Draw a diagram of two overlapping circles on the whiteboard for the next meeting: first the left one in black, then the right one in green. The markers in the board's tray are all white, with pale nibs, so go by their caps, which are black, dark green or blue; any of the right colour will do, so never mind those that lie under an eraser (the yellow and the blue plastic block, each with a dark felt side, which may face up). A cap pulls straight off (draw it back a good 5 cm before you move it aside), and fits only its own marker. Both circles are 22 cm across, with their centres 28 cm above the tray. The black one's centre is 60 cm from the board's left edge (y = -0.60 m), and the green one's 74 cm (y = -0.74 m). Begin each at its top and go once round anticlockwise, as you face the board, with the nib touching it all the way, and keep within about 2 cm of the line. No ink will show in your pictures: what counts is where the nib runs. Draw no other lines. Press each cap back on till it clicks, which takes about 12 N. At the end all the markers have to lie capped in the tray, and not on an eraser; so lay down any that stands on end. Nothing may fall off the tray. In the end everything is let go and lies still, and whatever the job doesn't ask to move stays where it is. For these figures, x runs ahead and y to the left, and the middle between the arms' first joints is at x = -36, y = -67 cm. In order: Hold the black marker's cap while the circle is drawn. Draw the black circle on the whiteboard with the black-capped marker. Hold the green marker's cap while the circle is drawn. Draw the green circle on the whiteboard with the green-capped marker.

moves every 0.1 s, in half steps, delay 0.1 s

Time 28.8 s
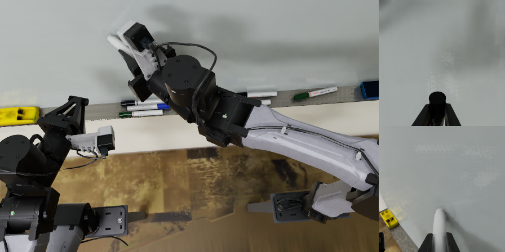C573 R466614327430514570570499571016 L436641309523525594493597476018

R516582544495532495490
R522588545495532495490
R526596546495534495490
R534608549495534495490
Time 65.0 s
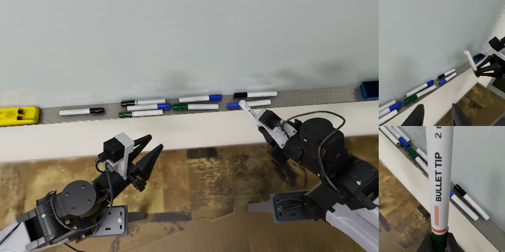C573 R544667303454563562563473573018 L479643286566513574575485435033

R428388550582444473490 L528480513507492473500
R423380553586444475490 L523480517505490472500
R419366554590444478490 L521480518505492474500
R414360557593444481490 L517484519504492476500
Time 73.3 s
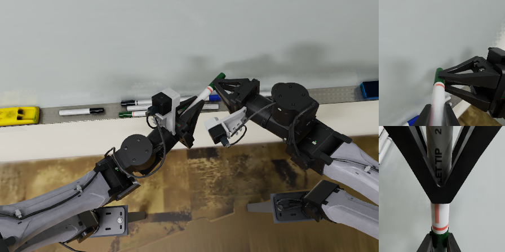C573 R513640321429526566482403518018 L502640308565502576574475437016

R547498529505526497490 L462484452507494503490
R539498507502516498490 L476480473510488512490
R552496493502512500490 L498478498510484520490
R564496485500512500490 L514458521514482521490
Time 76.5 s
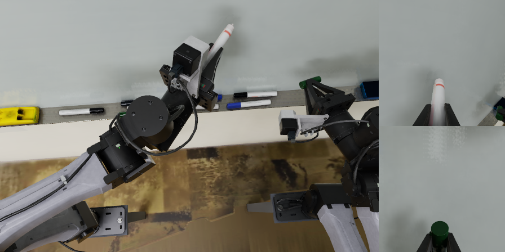C573 R565639319468525591492403524018 L510603318554492584584499446016

hold
hold
hold
hold
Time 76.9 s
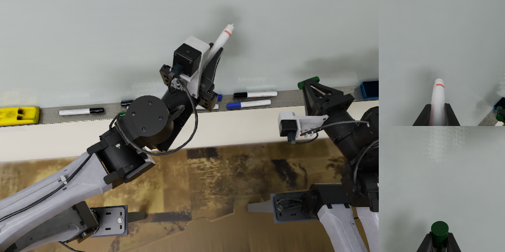C573 R564639319467525591491403523018 L510603318554492584584500446016

L500510522497500506490
L500518545494500511490
L498516542494500509490
L498508522495502505490
hold
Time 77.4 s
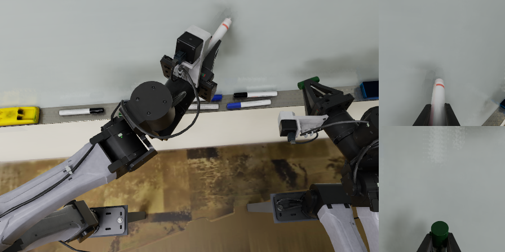C573 R564639319467525591491403524018 L510605324553496585585502447016

L503492496
L500490498
L498488500
L480494523500488498490
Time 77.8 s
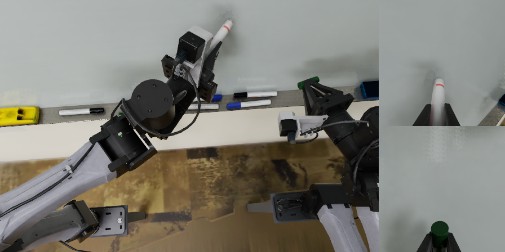C573 R564639319467525591491403524018 L510606324554498584584502446016

L459504547498476500490
L456508553498474502490
L443528534491478506490
L420546528483478513490
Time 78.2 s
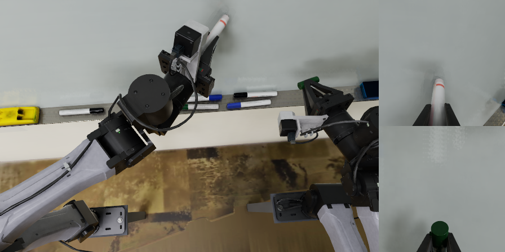C573 R564639319467525591491403524018 L509605326553497585585502447016

L410552526481478515490
L394558521479476516490
L390562520479474514490
L388568520479476514490
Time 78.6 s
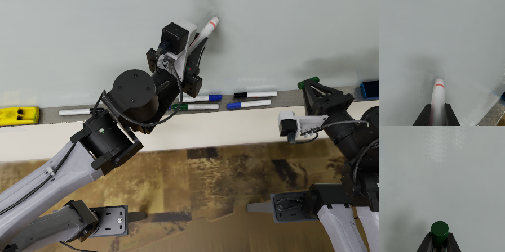C573 R564639319467525591491403524018 L502606326554503584584503446016

L391572518479478514490
L395580517479478514490
L401586518481478515490
L409586520483480513490
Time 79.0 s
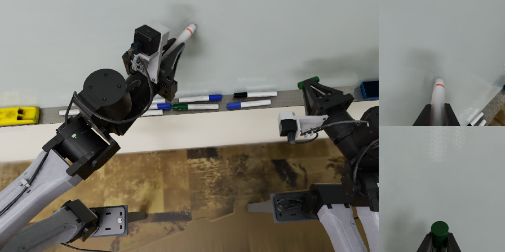C573 R564639319467525591491403524018 L492609325554509583584503445016

L417584519488482512490
L425586521490482510490
L431586522492482509490
L441588524495482507490
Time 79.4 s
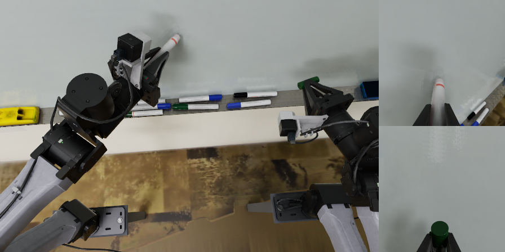C573 R564639319467525591491403524018 L484617325555513582583502444016

L447588525497482506490
L456594526499482506490
L462594528499480504490
L473586527502480502490
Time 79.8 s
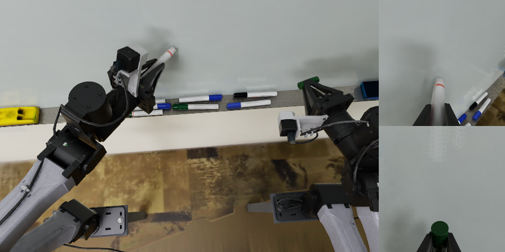C573 R564639319467525591491403524018 L482628325557516581581502442016

L479580527504478501490
L485572526509478498490
L489568526509476496490
L497558526512476492490
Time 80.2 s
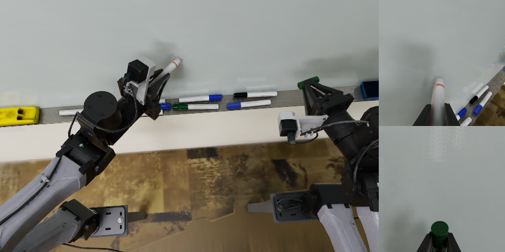C573 R564639319467525591491403524018 L484640326559517579580502440016

L501546527514476490490
L507538526516476489490
L510530524517476487490
L519506530522476482490
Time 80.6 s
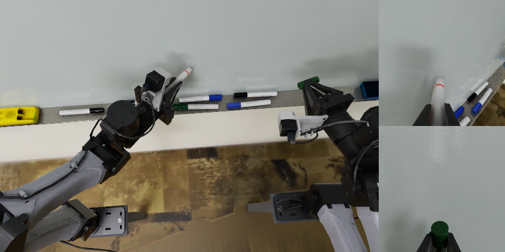C573 R564639319467525591491403524018 L492650326560515579579502439016

L526484533524476478490
L530478534524476478490
L532472534522476478490
L535464533522476478490
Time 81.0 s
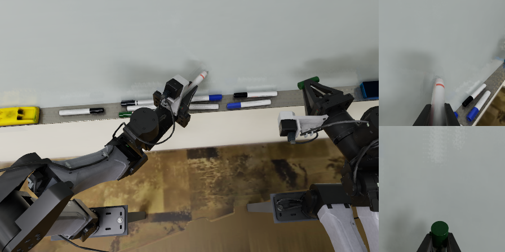C573 R564639319467525591491403524018 L502657327561510579579503438016

L533462533522474478490
L533458533522474478490
L531458532520474479490
L526452533520474481490
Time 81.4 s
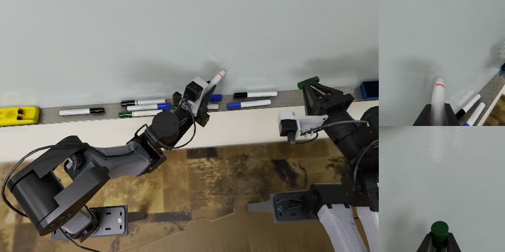C573 R564639319467525591491403524018 L514657327561503579579502438016

L524448533520474481490
L520452534515474486490
L518460536510472492490
L510454534509472494490
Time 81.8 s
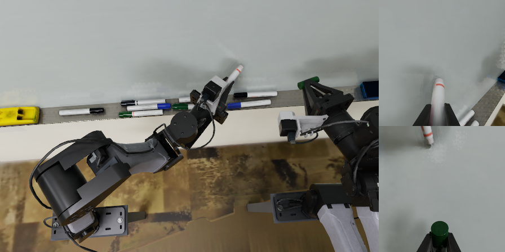C573 R564639319467525591491403524018 L524653328561494579579502439016

L506454536507470493490
L496444534507470493490
L488434532507470493490
L480432533505470495490
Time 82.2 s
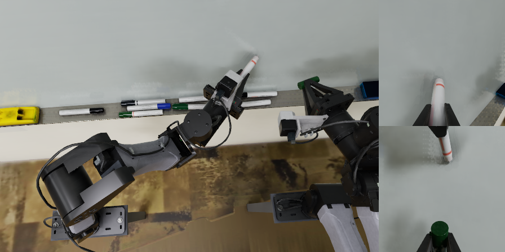C573 R564639319467525591491403524018 L532643328559488580581501441016

L473426534503470494490
L461416533503470494490
L449406533503468494490
L435394535503468493490
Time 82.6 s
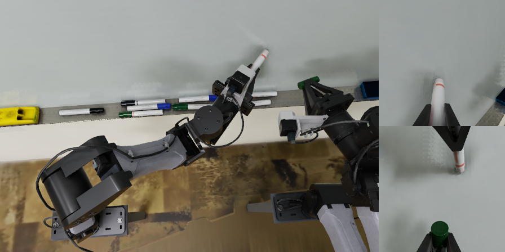C573 R564639319467525591491403524018 L536638329558488581581503442016

L422386536504466491490
L412382536502466490490
L404386537500466490490
L398396534498468491490
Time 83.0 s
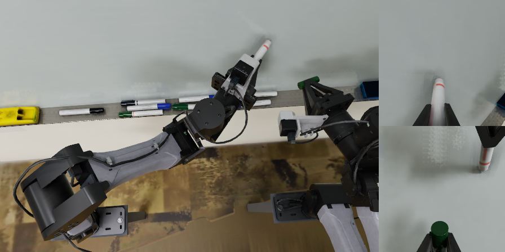C573 R564639319467525591491403524018 L534627328557489582582504443016

L395408531497470493490
L389422530494470497490
L385432529492470499490
L379450528489468502490
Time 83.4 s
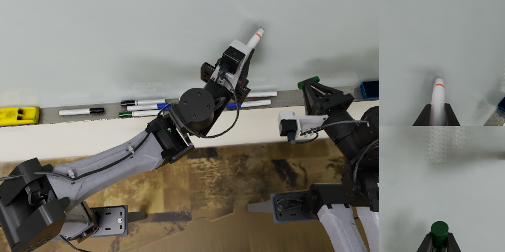C573 R564639319467525591491403524018 L527617328556492583583504444016

L375464526487468504490
L371478525485468505490
L369492525485470505490
L370504523482472507490
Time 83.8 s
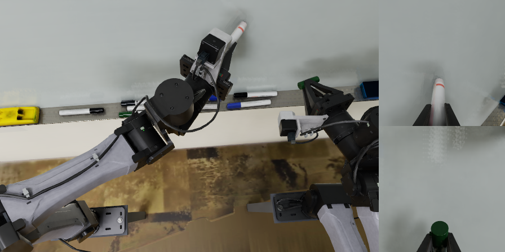C573 R564639319467525591491403524018 L516610327555498584584505445016

L372518521482472509490
L411514500487482504490
L446510484494488501490
L477506471498494498490
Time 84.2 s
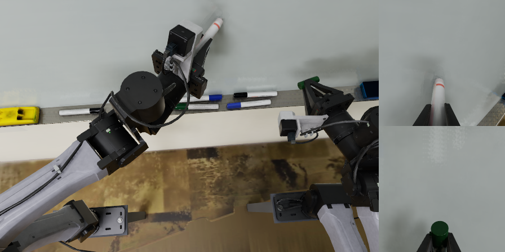C573 R564639319467525591491403524018 L505606326553502585585504447016

L493512460498498498490
L496516455498500498490
L492516458
L486514467
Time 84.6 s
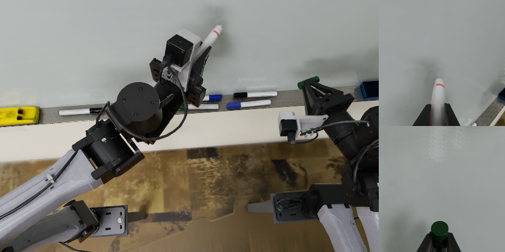C573 R564639319467525591491403524018 L505606321555502584584504445016

L485512473498494498490
L486514477498494498490
L486516479
L486516479498494498490
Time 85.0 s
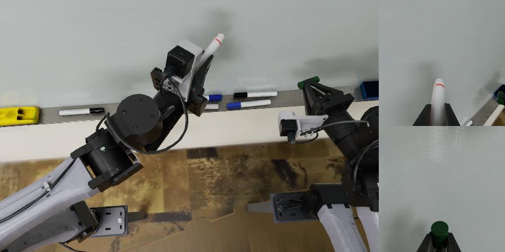C573 R564639319467525591491403524018 L506606317556501583583503444016

L486514479
L483512483
L482510488499494496490
L481510494499494496490
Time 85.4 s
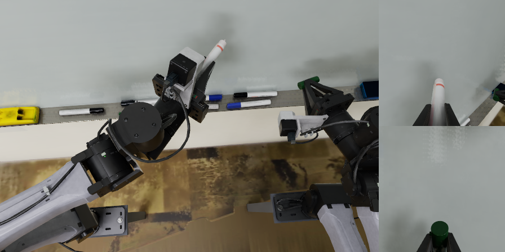C573 R564639319467525591491403524018 L507607314556501583583504444016

L483510495498494498490
L482510497498494498490
L482508497499494496490
L487506495
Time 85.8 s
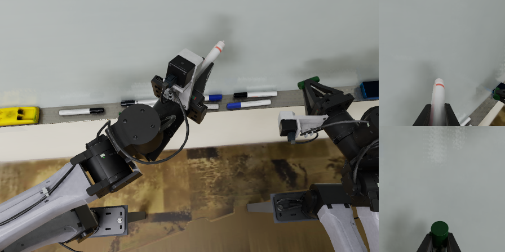C573 R564639319467525591491403524018 L506608314555502583583503445016

L492500499
L496496499
L498494500
L500494500
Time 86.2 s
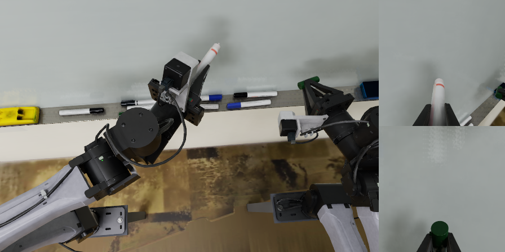C573 R564639319467525591491403524018 L504609314554502584584502446016

L500496500
hold
hold
hold
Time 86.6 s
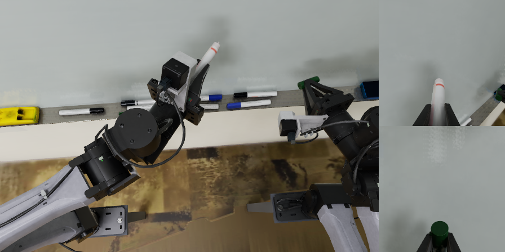C573 R564639319467525591491403524018 L504608314553501585584502447016

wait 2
R489500504500496500490 L499514496498502500490
R479500506500492500490 L496526491496504497490
R457500514500484502490 L491552480494508491490
R441498520500478502490 L489566473490512486490
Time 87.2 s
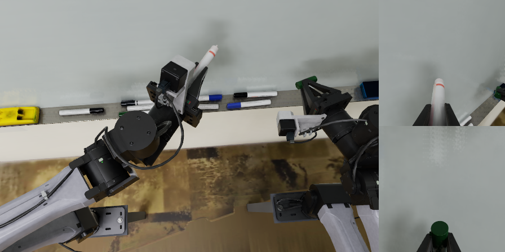C573 R562640320464526590491403524018 L503611313553502585585501447016

R443494522502478502490 L491560474491512484490
R441488524504478503490 L493554470491514480490
R434484524507474503490 L496552469492516476490
R427482523507472503490 L494560466490516476490
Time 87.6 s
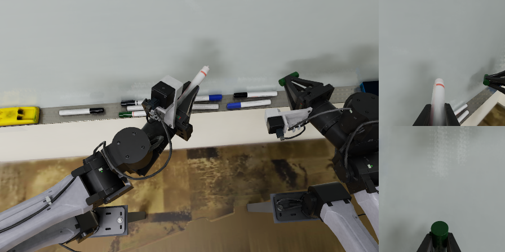C573 R553642323453529584487404526018 L499625310556504583583493445016

R420482524507468505490 L500562469488518475490
R412480522507462505490 L503562472489518473490
R419476518509464506490 L506550479491518474490
R418478515509464506490 L522524500496514479490
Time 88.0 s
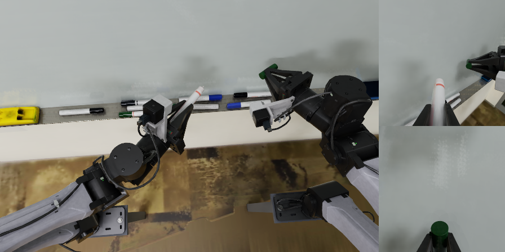C573 R542643329442530576485405526018 L497638305560505580579482441016

R421476510509464506490 L537502519499510486490
R425480508509464504490 L543494530500508490490
R442484504507470503490 L535484529501506492490
R450486493508474501490 L530470524504506491490
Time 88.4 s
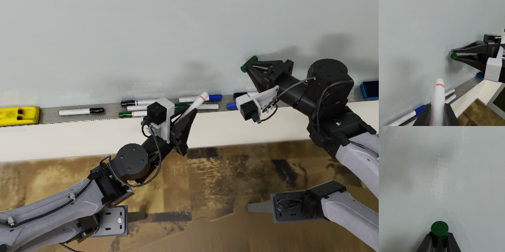C573 R531642333432529567483404524018 L500644306563505577576477439016

R455486490508480501490 L525468519506504491490
R459486490508482501490 L523476517503504494490
R465488491508484501490 L523482517
R471492491506486501490 L521482516
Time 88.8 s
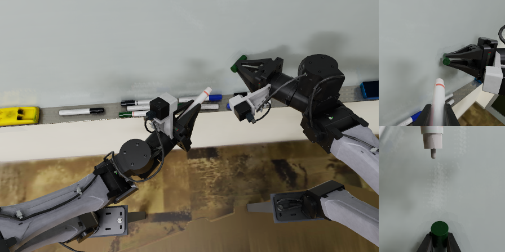C573 R525642332427528562482404522018 L502642308564503577575476439016

R475492491506488501490 L520484514
R478492488506490501490 L518488512
R479494484504492501490 L516488511
R479496482504492499490 L516488511
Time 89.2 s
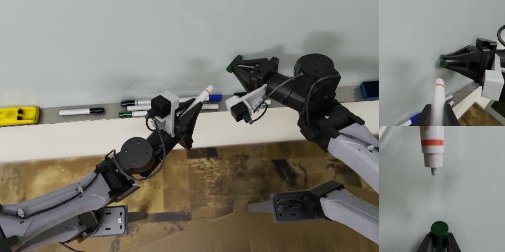C573 R523641331425526560482404520018 L502642309564502577575475439016

R486498487 L514488511
R493498493 L513490506
R497498495 L507496503
R497498495 L504498501
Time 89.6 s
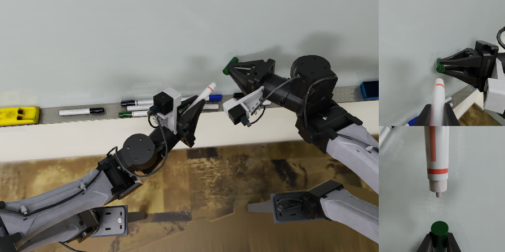C573 R521641330423526559482404519018 L504640310565502576574475438016

R497498495
R499498496
hold
hold
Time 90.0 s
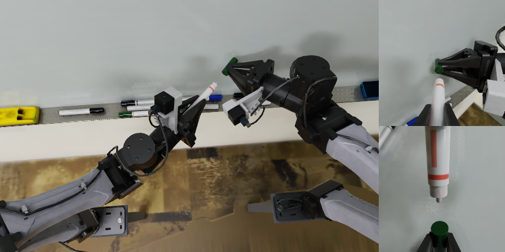C573 R520641330423526558481404519018 L504640310565502576574475437016

hold
R491502482
R480506468
R474508456
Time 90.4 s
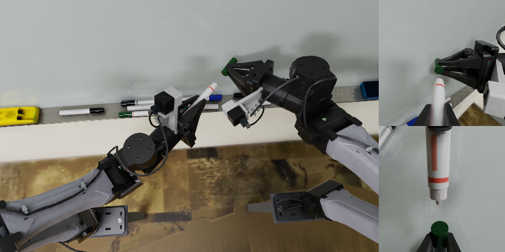C573 R519640329423525558481403517018 L504640310565501576574475437016

R472516454494500501490
R472518456491498502490 L500510498
R468520453489494502490 L500510498
R465522447489488504490 L500512498
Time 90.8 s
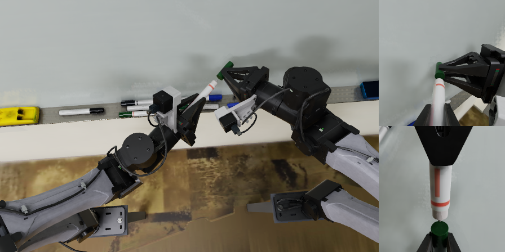C573 R517639326426525563480403515018 L504639311565500576574475438016

R469522449491484504490 L500512498
R479520459491488502490 L503510496
R475520457491484502490 L502510498
R474520456492484501490 L502510498
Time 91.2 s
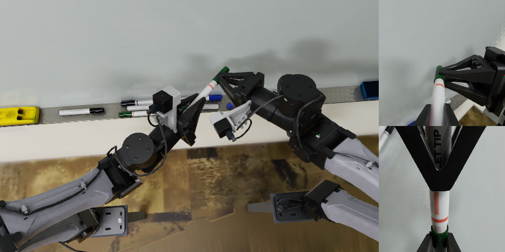C573 R514639322426525562481403516018 L504639311564500577574475438016

R481520462492488501490 L502510500
R477520459492488501490 L502510500
R474520456492486501490 L502510500
R474520456491484502490 L502510500
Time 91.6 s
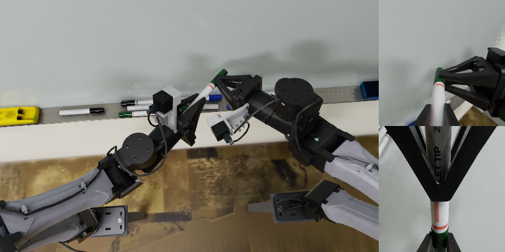C573 R513639321427525564481403516018 L504639311565500576574475437016

R473520458491482502490 L502510500
R474520456491480502490 L502510500
R473520458491478502490 L502510500
R473520458491478502490 L502510500
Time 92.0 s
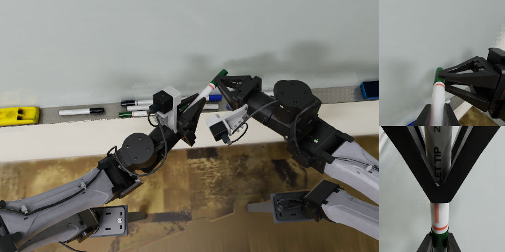C573 R513639321428525565481403516018 L504639310565500576574475437016

R474520456491478502490 L502510500
R474520456491478502490 L500510502
R473520458491478502490 L500510502
R466520445491470504490 L502510502
R458518433489464504490 L503510505
R451516422487456506490 L503508505
R443514410486450508490 L503508507
R437514399486442508490 L504508509
R429514387484436507490 L504508509
R431514388484436507490 L504508509
R431514390484436507490 L504508509
R435514392484438507490 L504508509
R435512392484438507490 L504508509
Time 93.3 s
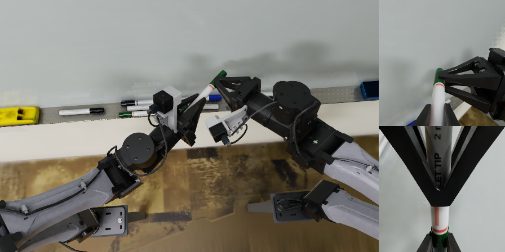C573 R513639320428525565481403516018 L504639310565500576574475437016

R446512409486448508490 L503506507
R457512425489458506490 L503506507
R467512439489466504490 L501508504
R476512455491476504490 L502508502
R484512466493482503490 L500508502
R490512476493488503490 L500508502
R495512483493492503490 L500508502
R495512483495492503490 L500508502
R498512487496496501490 L500508500
R501512494496498501490 L498508500
R506512499496502501490 L498508500
R507512503498504502490 L498508500
R513510508498508500490 L498508500
R514510511498510500490 L496508499
R512510510498508500490 L496508501
R512510510498508502490 L496506499
R512510510498508502490 L496506499
R511510508498508502490 L498506500
R511510508498508502490 L498506500
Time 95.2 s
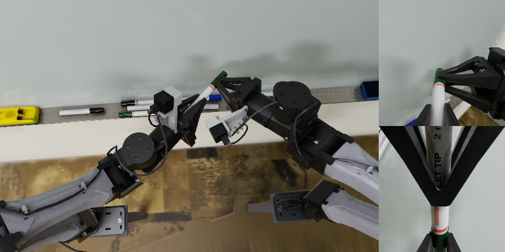C573 R513639320428526565480403517018 L504639310565500576573475437016

R511508508498508502490 L496506499
R511506508500508500490 L496504501
R509504508500506500490 L496502501
R507500507502506500490
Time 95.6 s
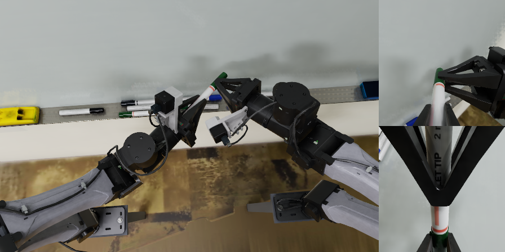C573 R513640320429527565480404518018 L505640310566502575573475437016

R507498507
R507498507 L498496500
R507498507 L496496499
R507496507 L496496499
